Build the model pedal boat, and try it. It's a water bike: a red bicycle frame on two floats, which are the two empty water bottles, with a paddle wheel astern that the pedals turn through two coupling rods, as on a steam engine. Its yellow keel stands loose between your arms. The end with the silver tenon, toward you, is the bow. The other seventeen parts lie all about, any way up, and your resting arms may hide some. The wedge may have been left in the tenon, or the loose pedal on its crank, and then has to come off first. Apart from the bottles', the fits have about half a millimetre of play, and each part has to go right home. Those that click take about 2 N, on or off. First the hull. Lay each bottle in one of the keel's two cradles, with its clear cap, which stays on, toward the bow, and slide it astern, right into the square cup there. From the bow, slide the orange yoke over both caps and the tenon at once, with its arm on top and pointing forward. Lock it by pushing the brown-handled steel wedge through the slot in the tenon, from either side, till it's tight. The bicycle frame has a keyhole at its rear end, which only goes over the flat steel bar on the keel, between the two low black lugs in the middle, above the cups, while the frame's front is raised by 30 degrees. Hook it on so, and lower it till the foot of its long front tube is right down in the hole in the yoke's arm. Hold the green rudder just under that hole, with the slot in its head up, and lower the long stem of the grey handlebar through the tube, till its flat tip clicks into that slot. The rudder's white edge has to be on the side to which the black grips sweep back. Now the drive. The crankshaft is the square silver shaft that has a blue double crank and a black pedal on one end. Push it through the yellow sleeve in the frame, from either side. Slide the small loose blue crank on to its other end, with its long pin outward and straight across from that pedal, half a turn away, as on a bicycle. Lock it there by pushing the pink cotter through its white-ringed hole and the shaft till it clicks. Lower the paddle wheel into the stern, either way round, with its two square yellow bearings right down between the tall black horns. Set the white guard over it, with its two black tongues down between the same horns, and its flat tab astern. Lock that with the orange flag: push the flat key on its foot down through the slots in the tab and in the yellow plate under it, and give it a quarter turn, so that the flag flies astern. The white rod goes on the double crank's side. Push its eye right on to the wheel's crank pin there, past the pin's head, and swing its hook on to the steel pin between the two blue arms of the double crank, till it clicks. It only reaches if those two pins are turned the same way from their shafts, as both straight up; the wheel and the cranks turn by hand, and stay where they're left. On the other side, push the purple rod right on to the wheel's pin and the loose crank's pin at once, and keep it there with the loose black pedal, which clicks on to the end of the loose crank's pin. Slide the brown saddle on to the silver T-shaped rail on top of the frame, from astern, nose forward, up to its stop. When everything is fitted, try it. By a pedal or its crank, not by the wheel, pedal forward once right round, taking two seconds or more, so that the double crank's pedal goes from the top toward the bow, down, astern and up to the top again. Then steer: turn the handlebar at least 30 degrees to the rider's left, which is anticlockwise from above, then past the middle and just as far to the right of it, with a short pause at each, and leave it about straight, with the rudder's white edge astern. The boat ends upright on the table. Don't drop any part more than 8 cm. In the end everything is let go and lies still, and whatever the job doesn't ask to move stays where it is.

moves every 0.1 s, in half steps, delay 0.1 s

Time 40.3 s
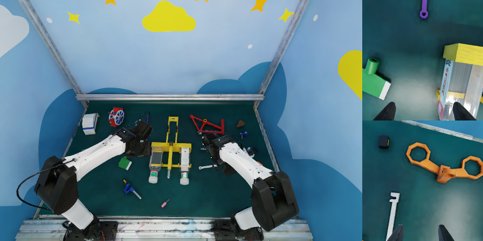C552 R567693333560579512523497403039 L451696354500594533599496512063

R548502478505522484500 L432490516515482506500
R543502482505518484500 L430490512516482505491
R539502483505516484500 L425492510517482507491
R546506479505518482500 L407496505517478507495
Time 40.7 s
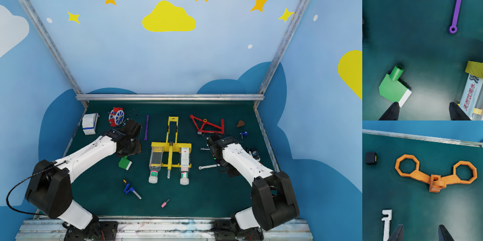C552 R573694331565576508512500401039 L440696357495593537597496523055

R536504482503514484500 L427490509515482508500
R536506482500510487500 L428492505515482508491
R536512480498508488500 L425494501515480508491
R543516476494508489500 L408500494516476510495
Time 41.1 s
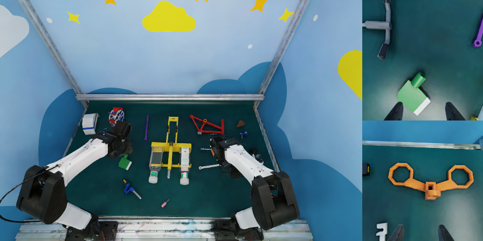C552 R578695329568573505504502400039 L429697357490591540594496532046

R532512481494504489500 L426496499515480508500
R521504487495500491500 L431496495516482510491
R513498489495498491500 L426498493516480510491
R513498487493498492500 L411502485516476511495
